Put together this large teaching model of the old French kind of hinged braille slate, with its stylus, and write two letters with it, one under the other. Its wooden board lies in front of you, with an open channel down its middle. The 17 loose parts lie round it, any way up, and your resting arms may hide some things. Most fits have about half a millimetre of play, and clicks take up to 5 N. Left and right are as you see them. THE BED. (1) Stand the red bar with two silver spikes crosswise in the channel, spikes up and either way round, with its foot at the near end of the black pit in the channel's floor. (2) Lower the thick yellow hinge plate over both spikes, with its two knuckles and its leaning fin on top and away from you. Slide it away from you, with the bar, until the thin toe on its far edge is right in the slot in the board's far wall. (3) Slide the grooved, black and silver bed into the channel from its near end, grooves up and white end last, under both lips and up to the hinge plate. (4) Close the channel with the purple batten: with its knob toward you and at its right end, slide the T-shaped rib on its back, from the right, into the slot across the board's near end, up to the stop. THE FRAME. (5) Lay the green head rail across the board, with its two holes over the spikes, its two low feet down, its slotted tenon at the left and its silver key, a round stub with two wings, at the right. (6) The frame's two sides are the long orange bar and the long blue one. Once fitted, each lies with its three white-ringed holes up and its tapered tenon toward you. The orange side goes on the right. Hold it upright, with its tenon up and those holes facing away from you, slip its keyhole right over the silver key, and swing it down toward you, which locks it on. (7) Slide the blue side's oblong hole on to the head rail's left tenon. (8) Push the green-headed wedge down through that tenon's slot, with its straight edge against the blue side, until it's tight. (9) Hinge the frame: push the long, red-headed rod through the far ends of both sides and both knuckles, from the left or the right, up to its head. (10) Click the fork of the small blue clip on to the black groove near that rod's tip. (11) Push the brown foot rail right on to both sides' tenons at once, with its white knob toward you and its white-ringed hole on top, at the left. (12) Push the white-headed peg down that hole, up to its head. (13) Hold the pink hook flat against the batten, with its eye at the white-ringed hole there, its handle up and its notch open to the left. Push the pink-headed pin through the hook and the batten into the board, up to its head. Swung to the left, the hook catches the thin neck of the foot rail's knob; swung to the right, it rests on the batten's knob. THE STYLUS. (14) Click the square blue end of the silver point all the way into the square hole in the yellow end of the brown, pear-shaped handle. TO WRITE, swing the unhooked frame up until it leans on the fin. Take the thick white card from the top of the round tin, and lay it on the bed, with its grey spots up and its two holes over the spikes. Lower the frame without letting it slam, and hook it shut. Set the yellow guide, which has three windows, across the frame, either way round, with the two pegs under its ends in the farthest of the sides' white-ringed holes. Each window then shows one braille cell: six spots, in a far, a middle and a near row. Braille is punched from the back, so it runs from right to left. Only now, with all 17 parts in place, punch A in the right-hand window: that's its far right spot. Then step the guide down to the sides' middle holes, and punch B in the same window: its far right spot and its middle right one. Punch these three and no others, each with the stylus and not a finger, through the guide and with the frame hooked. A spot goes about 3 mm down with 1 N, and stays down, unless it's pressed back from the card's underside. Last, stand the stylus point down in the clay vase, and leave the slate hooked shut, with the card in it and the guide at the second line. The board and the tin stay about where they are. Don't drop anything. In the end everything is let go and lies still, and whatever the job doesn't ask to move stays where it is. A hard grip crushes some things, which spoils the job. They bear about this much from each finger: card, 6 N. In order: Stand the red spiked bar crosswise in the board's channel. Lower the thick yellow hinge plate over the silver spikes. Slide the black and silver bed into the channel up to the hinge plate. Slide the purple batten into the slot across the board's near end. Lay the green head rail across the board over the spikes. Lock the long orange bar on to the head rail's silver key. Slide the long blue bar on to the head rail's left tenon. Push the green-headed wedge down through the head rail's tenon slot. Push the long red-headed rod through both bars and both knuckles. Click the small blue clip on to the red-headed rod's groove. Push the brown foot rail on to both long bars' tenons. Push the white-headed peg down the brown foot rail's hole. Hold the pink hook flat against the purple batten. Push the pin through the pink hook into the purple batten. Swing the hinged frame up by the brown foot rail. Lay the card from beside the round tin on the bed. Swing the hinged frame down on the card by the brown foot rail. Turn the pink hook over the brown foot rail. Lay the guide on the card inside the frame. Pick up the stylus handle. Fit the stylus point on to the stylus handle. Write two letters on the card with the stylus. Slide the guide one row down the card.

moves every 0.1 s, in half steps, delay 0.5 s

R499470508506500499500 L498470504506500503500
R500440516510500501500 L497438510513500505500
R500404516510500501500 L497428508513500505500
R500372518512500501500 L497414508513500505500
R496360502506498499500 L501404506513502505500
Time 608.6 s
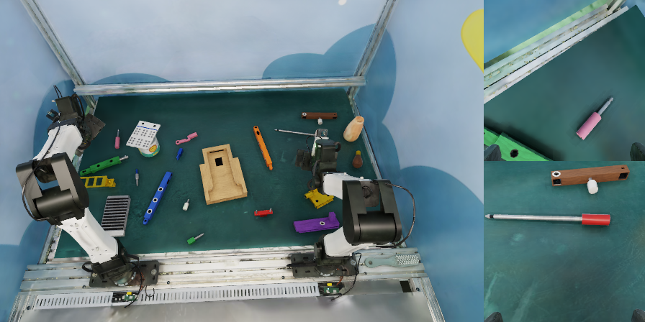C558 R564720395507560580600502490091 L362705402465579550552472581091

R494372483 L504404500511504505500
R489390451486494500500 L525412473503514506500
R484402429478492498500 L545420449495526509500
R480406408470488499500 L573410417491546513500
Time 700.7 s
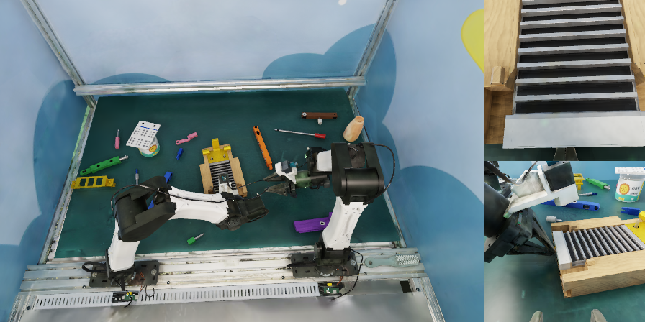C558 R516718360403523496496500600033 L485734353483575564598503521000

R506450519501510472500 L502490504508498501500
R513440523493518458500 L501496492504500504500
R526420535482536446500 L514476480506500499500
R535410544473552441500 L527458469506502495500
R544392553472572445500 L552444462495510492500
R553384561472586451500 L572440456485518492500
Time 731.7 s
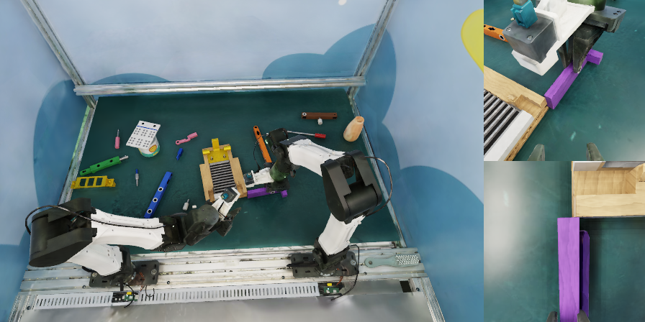C558 R519731361472596495478498598013 L495711338562547563571502430029

R508506495 L490512497501498508500
R508506495 L490512497501498508500
R508506495 L490512497503498510500
R506506495 L490512497503498510500
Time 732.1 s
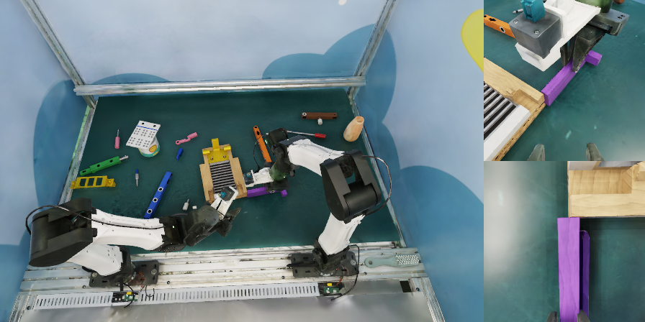C558 R519731361472596496478498598013 L495711338561547563573496432029

R506506495 L490512497503498510500
R506504495 L490512499503498510500
R506502497 L490512499503498510500
R504500498 L490512499503498510500
R504500498 L490512497503498510500
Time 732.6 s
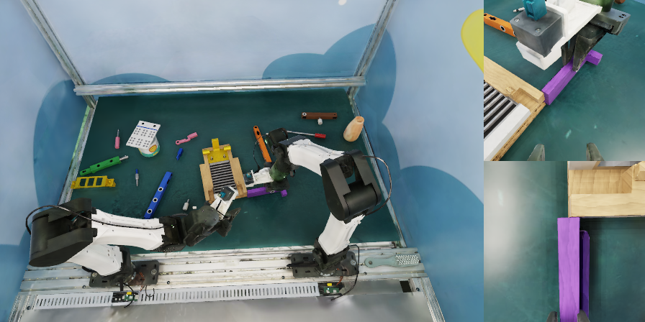C558 R519731361472596496478498598013 L495711338561547563574495433029

L490512497503498510500
L490512499501500510500
L490512499501500508500
L492512499501500508500
L494512497501500508500
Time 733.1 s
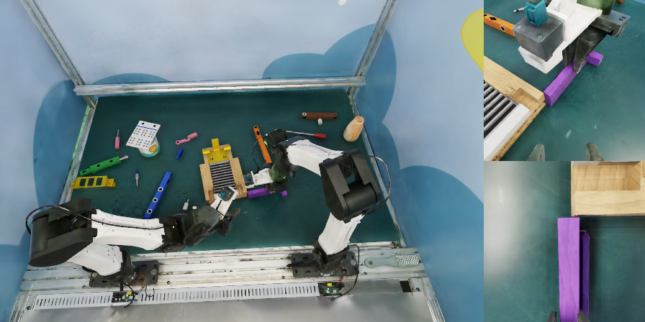C558 R520732361473596496478498597013 L495711338561547564574496433029

L494510497501500508500
L494510499501500508500
L492510499501500508500
L494510499501500508500
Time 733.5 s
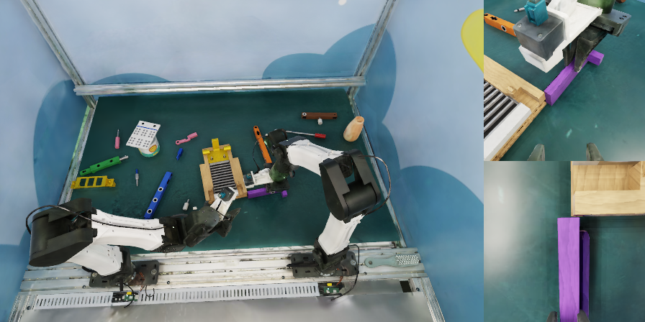C558 R520732361473596496478498597013 L495711338561547564574496433029

L494510499501500508500
L494510499501500508500
L494508499501500508500
L494508499501500508500
L494506501503500506500
L496504500
L496504500
L496504500
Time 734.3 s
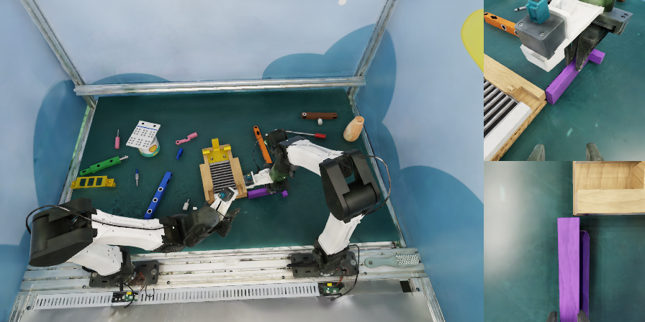C558 R520732361474596495477499597013 L494712338560548564574496433029

R498498500 L496504500
R496498498 L496504500
R492496497 L496504500
R489496495
R487496495
R487496495
R490496499
R492496501
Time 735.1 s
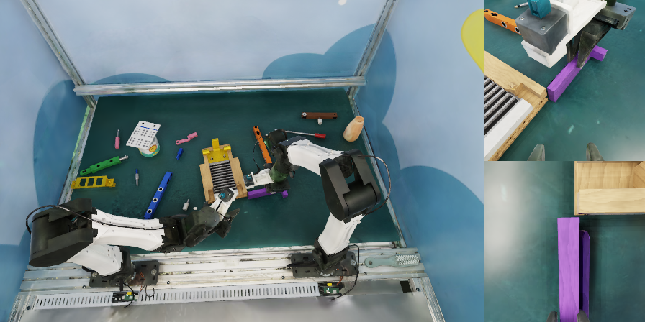C558 R520732361474596495477499597013 L494713338559549564574497433029

R494496501
R496496500
R496496500
R494496501
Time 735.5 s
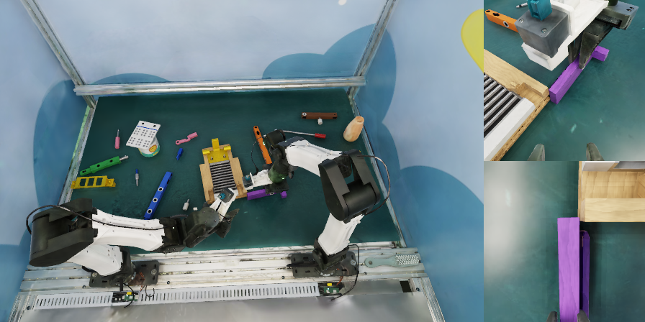C558 R519732360474596495476499597013 L493713338559549564574499433029

R494496501
R496496500
R496496502
R496496502
R496496500
R494496501
R496496502
R496496502
R496496500
R496496502
R496496502
R494496503
R494496501
R496496502
R496496502
R496496500
R494496501
R494496503
R496496502
R496496500
R496498500
R494496501
R490494499
R490494501
R490494501
R492494501
R492494503
R492494503
R492494503
R492494503
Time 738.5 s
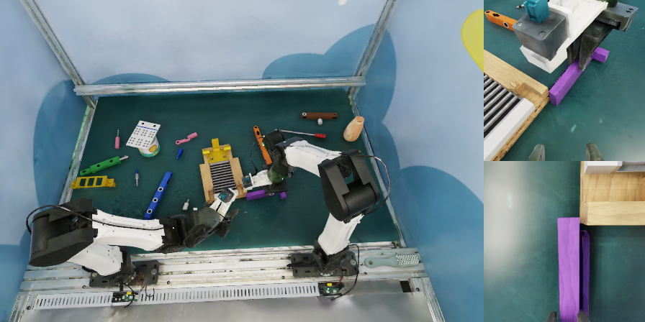C558 R519732359474596494476500597013 L493713338559549564574499433029

R492494503
R492494503
R494494505
R496494504
R497494506
R497494506
R497494506
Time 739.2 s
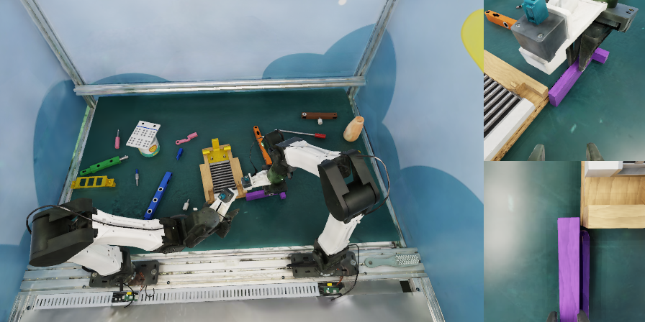C558 R518732359474596494477500597013 L493713338559549564574499433029

R497494506
R499494506
R499494506
R499494506
R499494506
R497494506
R499494506
R499494506
R497494506
R499494506
R499494506
R501496506500502500490
R503498506
R503496508
R503496510
R503496510
R503496508
R503498506
R503498506
R503498506
R503500506
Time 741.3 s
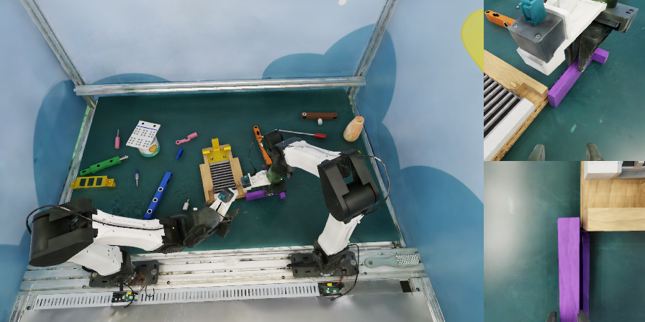C558 R518732359474596494477500597013 L493713338559549564574499433029

R503500506
R503500506
R503500506
R503500506
R503500506
R503500506
R502502504
R504504502
R502504500
R502504500
R502504500
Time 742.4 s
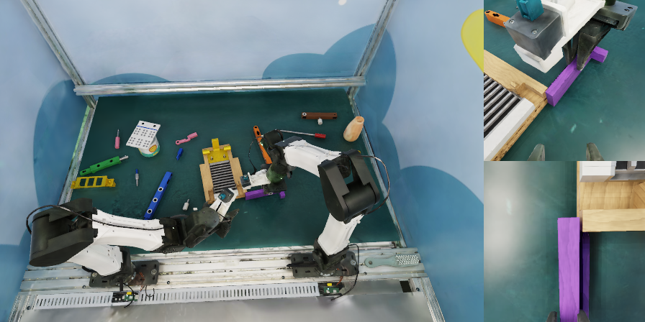C558 R518731360474596495477499597013 L493713338559549564574499433029

R502504500
R502504500
R502504500
R502504500
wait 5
R496500498
R494500499
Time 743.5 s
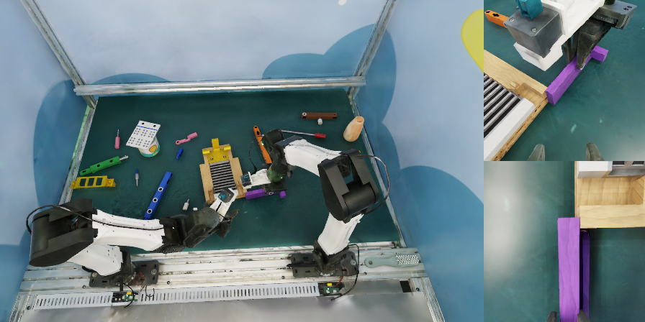C558 R518731360474596494478500598013 L493713338559549564574499433029

R492498497
R490498497
R488498497502498502490
R486496498
R485496496
R486496498
R488496499
R488496499
R488496499
R490496499
R490496499
R490496499
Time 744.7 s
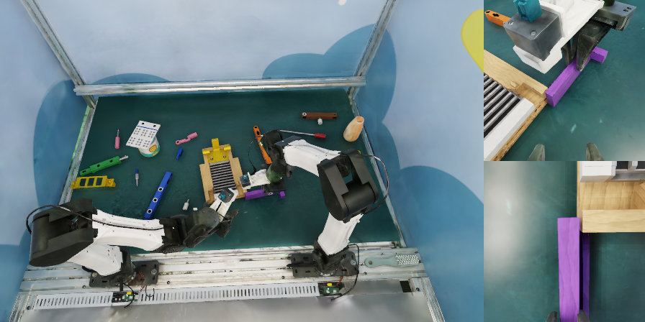C558 R517731359475597494477500597013 L493713338559549564574499433029

R490496501
R490496499
R490496501
R490496501
R490496499
R490496499
R490496501
R490496499
R490496499
R490496499
R490496499
R490496499
R492496501
R492496501
R494496501
R496496500
R496496500
R496496500
R496496500
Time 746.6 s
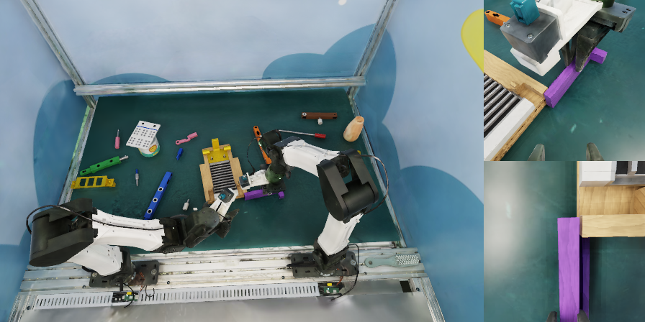C558 R517731359475597494477500597013 L493713338559549564574499433029

R498496500
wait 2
R492496499
R486496500500500504490
R488496499
R484496498
R479494496
R475494497
R475494497
R473494495499498506490
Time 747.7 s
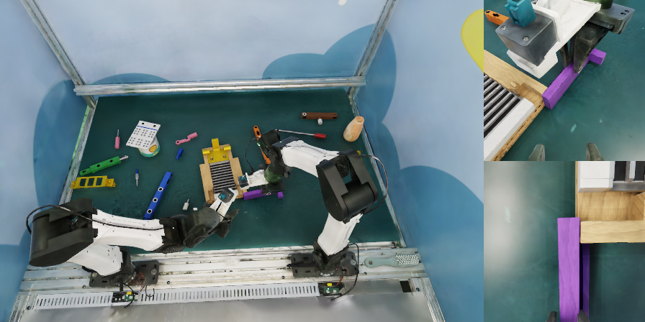C558 R516731359475597495478499597013 L493713338559549564574499433029

R471494495497498506490
R469496495497498508490
R465496496497498508490
R465496496497498510490
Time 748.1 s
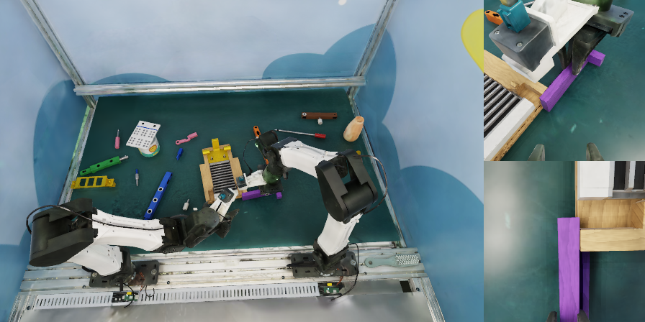C558 R514731359475597495478499598013 L493713338559549564574499433029

R471496495497498508490
R475498495497498506490
R477498494497498506490
R477498496497498506490
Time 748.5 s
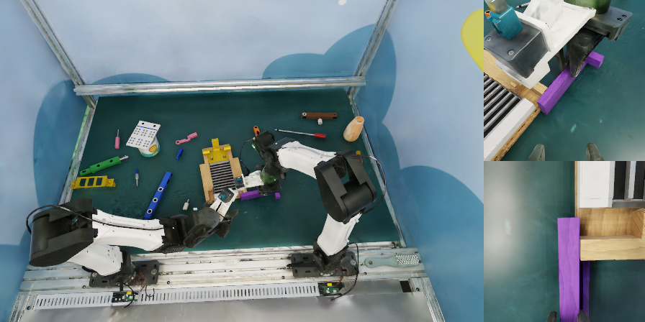C558 R513731359476597496478499598013 L493713338559549564574499433029

R500500500500500500490
hold
hold
hold
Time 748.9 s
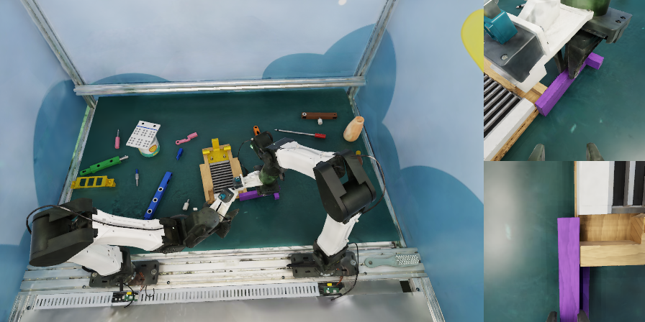C558 R512731358477597496479499598013 L493713338559549564574499433029

hold
hold
R500500500
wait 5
R504504502500500498514
R508506503500502496509
R510506503500502496507
R508506503
R509494505504502498500
R509482507506502499500
R511470509
R513462507
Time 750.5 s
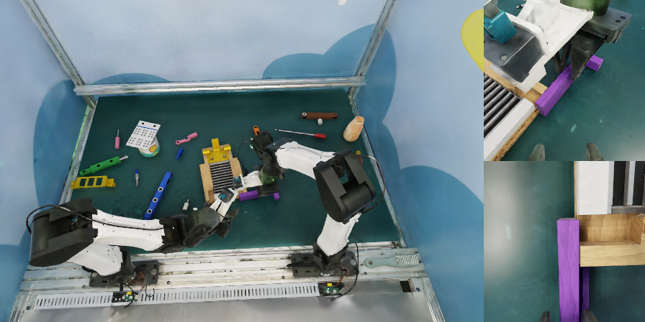C558 R512731358477597496479499598022 L493713338559549564574499433029

R519454504498504498500
R526452499492508497500
R544460497473522497500
R557470492457536497500
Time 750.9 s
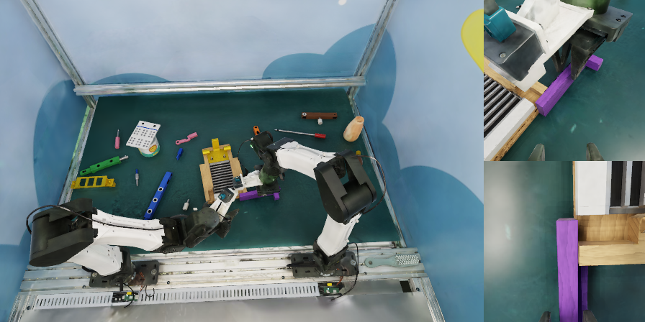C558 R512730359476597497479498598022 L493713338559549564574499433029

R569486486440552501500
R574502478424564502500
R572514474416572507500
R564512475415578512500
